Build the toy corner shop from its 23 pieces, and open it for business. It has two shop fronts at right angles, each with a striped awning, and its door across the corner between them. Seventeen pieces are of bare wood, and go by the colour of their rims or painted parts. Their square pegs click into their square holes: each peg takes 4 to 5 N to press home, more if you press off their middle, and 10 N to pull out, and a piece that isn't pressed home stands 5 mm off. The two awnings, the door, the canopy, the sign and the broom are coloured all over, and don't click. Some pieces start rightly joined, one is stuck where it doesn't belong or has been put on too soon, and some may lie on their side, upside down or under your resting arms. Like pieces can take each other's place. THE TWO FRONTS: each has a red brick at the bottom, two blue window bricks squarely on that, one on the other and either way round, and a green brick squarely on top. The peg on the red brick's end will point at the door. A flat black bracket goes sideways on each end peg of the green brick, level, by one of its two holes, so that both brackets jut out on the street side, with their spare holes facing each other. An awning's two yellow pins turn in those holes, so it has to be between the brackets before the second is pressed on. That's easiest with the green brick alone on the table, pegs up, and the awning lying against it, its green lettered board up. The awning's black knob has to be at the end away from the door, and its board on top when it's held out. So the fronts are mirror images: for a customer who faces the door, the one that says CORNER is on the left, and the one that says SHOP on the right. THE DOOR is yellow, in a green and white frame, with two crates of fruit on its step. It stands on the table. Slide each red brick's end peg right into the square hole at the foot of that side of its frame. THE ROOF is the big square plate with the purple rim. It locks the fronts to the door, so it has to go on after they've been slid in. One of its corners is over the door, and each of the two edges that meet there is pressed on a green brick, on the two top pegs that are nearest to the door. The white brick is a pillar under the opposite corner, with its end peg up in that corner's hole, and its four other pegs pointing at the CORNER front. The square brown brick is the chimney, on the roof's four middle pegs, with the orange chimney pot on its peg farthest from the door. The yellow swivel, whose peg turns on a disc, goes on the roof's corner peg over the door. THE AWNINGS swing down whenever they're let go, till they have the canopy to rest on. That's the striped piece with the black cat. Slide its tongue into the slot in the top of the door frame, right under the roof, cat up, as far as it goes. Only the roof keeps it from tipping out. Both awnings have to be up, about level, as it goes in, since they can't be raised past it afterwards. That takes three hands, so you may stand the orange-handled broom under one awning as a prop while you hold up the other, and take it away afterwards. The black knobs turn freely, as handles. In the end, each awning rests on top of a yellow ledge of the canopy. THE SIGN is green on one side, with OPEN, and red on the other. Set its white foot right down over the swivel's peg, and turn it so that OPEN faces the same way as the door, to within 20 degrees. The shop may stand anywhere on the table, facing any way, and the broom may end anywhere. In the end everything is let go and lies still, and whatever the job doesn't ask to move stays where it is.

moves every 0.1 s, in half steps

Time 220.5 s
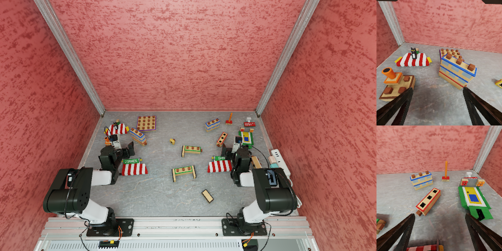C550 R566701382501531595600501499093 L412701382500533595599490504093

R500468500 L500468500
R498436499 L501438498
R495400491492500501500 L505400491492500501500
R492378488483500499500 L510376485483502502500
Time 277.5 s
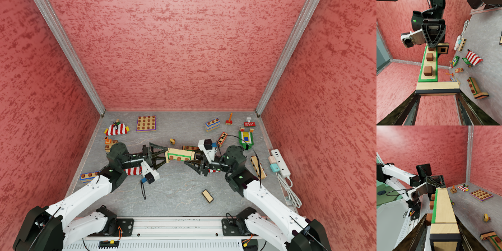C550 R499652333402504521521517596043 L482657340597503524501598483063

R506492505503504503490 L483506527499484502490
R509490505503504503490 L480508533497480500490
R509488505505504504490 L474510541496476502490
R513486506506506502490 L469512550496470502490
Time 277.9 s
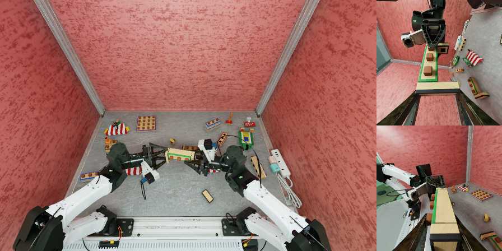C550 R499652333402504521521517596043 L482657340597503524502598483063

R515484507507506504490 L461512559495466503490
R516482508507508504490 L455514567495460503490
R519482508507508504490 L453514565495460503490
R523482506507508504490 L451514566495460503490
R526482503507506504490 L449514564495462503490
R519484493507500504490 L462514539495476503490
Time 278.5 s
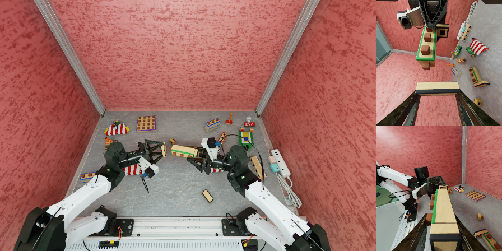C550 R502650335404502526526515595043 L476658348592503538504598483063

R512498489502496501490 L489508501496500502490
R507506488498494499490 L500504482497512500490
R506508487498494499490 L502504478497512500490
R504512485496494499490 L505502475500516500490
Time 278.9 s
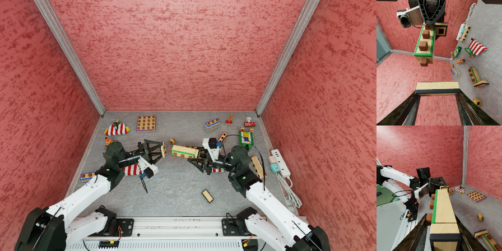C550 R503650335403502525525514596043 L476658347593504536503598482063

R503512487496494499490 L505500473500516500490
R502514488496494499490 L505498473500516500490
R503516490496494499490 L505498475500514500490
R503516490496494499490 L505498475503514500490
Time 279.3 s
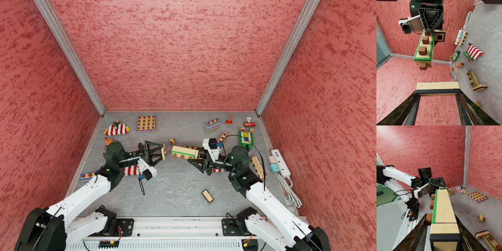C550 R503649334403502523523514596043 L477658344595503530502598482063

R502518491494494498490 L506498477503514500490
R501520490494496498490 L508496475503514500490
R501520493494496498490 L505496478503510500490
R501520493494496498490 L503496484503508500490
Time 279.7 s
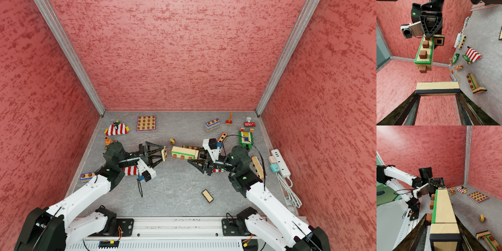C550 R503649333403502522522514596042 L477658342597503526502598482063

R502520494494498498490 L500496487503506500490
R501520493494496498490 L501496490
R502520494494498498490 L501496490
R502520494494498498490 L499496492
R502520494494498498490 L499496492
R502520494494498498490 L499496492
R502520494494498498490 L499496492
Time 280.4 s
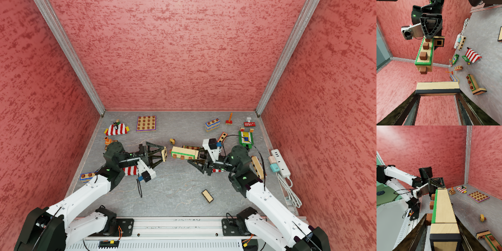C550 R503650333403502522522515596042 L478658342597503525502598482063

R502518494494498498490 L499496492
R501516493 L499498494
R501508496 L499500494
R500504497
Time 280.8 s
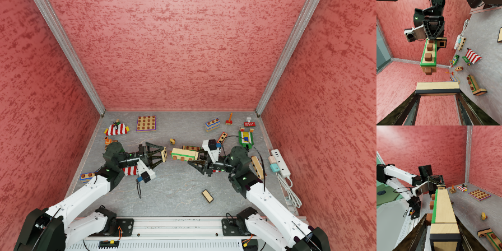C550 R503651333402503522522516596042 L478658341597503524502598482063

R501504498
R501504498
R501504498
R500504497
R500504497
R501504498
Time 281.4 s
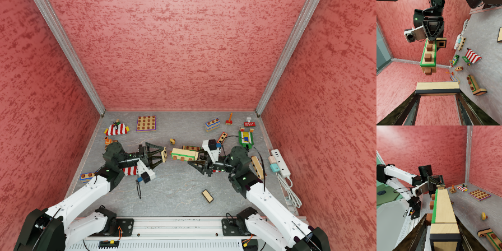C550 R503651333402503521522516596042 L478658341597503524502599483063

R501504498
R501504498
R501504498
R501504498 L474502515497498500490
L447504529496494502490
L449504527496494502490
L463508545488490505490
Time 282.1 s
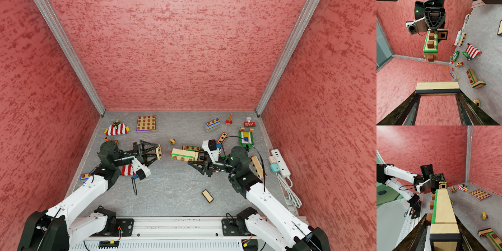C550 R503652332402504521521517596042 L471658345596503528502598482063

L480510559481486507490
L483508574478480508490
L478516589475472511490
L478524596473468514490
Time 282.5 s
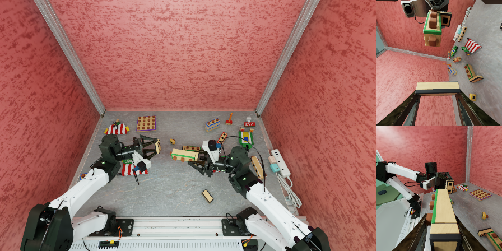C550 R503652332402504521521517596042 L469659353594509534500597474063

L478524586476470514490
L477532587473468517490
L473538589472464518490
L473534579476468516490
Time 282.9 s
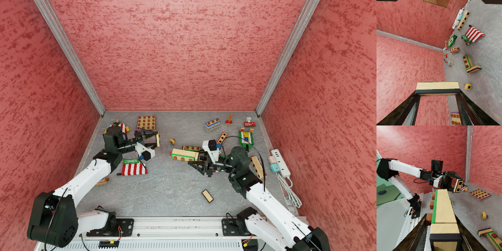C550 R503652332402504521521517596042 L467663365587520545497593463063

L468542580473468519490
L463550581472466524490
L468540570478472520490
L465550567475470524490
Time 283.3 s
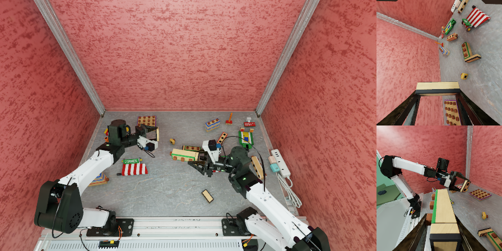C550 R503652332402504521521517596042 L464668375578533553494588453063

L459558568473468527490
L465546557476474522490
L460552555475472526490
L455560554473472529490
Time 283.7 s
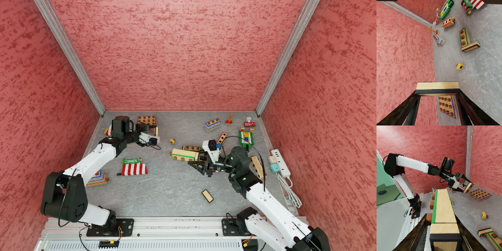C550 R503652332402504521521517596042 L460674383567547557491582443063

L447566560471470535490
L443576556467468540490
L439580545464470543490
L435578537466472544490
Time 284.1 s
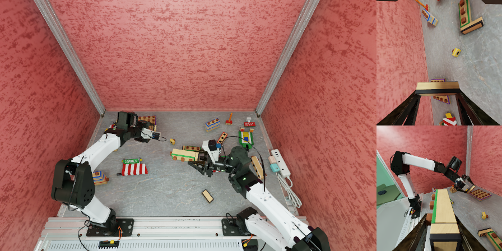C550 R503652332402504521521517596042 L453683391549566557486571431063

L433578527466474547490
L432578519465476549490
L430574512465478549490
L430570506465480549490
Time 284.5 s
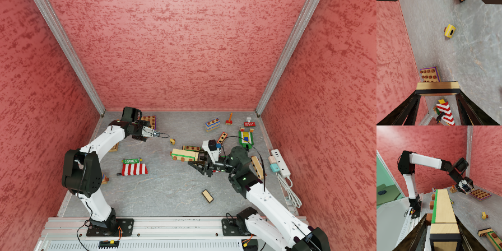C550 R503652332402504521521517596042 L445692396527582551480557420063

L429566498463484550490
L430564494464486553490
L428560490464488553490
L428558484464490553490
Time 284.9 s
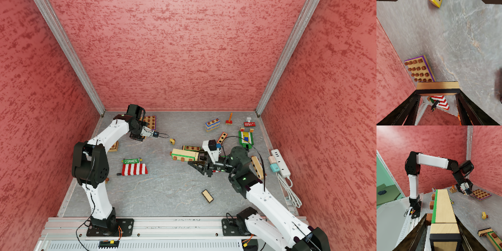C550 R503652332402504521521517596042 L435700397504592540475540412063

L430554478461492553490
L431548476461494553490
L432544472462498555490
L433540471461500553490
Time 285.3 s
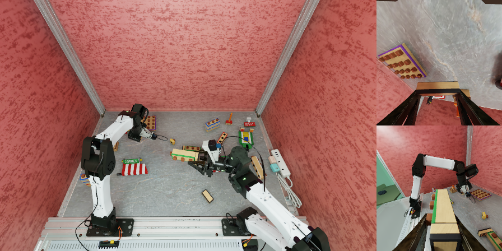C550 R503652332402504521521517596042 L427705397482594527471521407063

L449532471468500541490
L456530474472500537490
L462530474474502531490
L465530479476502529490
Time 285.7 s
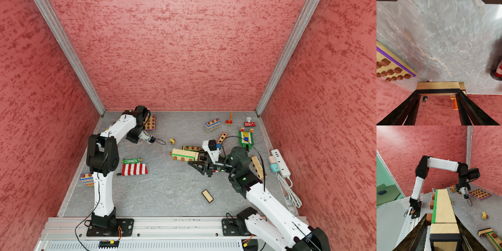C550 R503652332402504521521517596042 L422708395468593518469508405063

L473526483481502523490
L480524483483502517490
L486524486487502513490
L490530487487502510490
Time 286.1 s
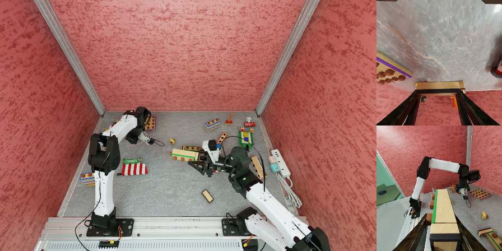C550 R503652332402504521521517596042 L420710395463592516468504405063

L490536487487502510490
L492542485488502508490
L492540485488502508490
L493534486488500508490
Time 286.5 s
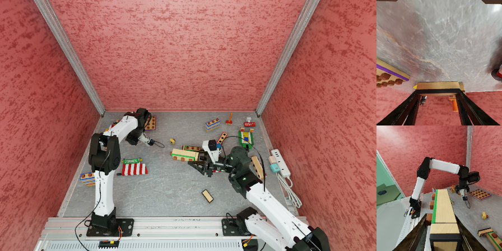C550 R503652332402504521521517596042 L420712394463591515468503405063

L493526489489500507490
L493524489489500507490
L493522489489500507490
L493522489489500507490
L492522491491500508490
L493522489489500507490
L493522489489500507490
L493522489489500507490
L493522489489500507490
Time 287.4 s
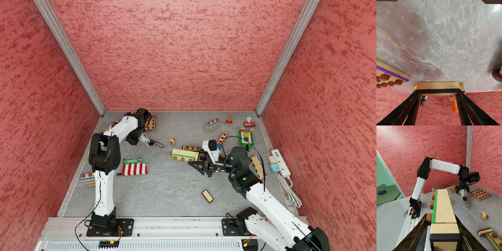C550 R503652332402504521521517596042 L420713394462591515468502405063

L493522489489500507490
L493518489492500506490
L496506492493500505490
L497496495
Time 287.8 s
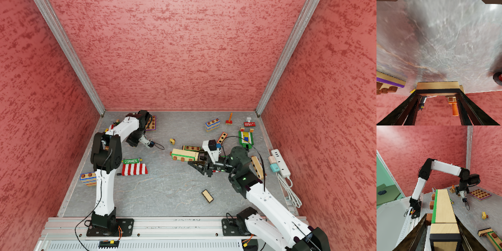C550 R503652332402504521521517596042 L419716393460591512468498405063

L498496496
L498496496
L497498497
L497498497
L498498496
L498498496
L498498496
L498498496
L498498496
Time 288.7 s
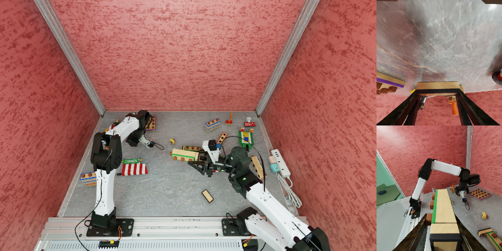C550 R503652332402504521521517596042 L419715393460591511468498405063

hold
hold
hold
hold
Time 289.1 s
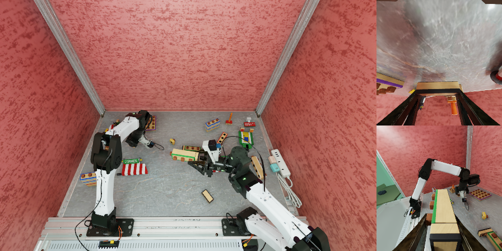C550 R503652332402504521521517596042 L419715393459591511468497405063

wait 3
L500510503
L500518503
L500520503
L500522503
